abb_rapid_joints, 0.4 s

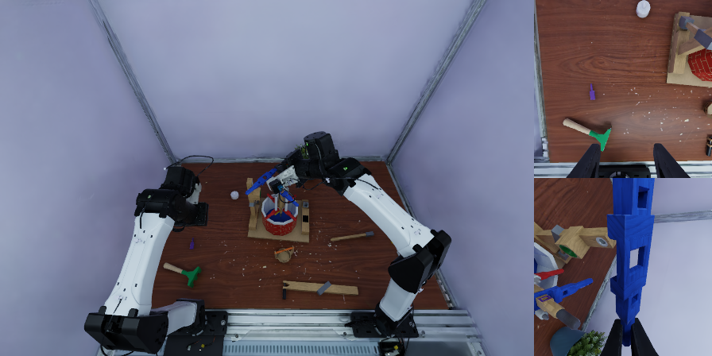R joints 35 103 111 -41 -16 -93, 389 29 345, 50 68 -54, 41 36 84, 10. L joints -4 74 84 -80 -1 -4, 255 291 258, 35 -2 -94, 0 -100 2, 50. Camera -104 50 895, 64 3 -77, 1 -100 -3
T_ROB_R: MoveAbsJ [35.2,103.2,111.1,-41.2,-16.1,-92.6], vmax, fine, tool0;
T_ROB_R: g_MoveTo 10.5;
T_ROB_L: MoveAbsJ [-4.2,73.7,84.3,-80.4,-0.6,-3.8], vmax, fine, tool0;
T_ROB_L: g_MoveTo 50.0;

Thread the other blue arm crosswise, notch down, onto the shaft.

T_ROB_R: MoveAbsJ [30.7,109.4,125.5,-57.7,-10.7,-96.8], vmax, fine, tool0;
T_ROB_R: g_MoveTo 0.0;
T_ROB_L: MoveAbsJ [-3.5,73.0,85.3,-79.1,-1.7,-3.5], vmax, fine, tool0;
T_ROB_L: g_MoveTo 49.8;
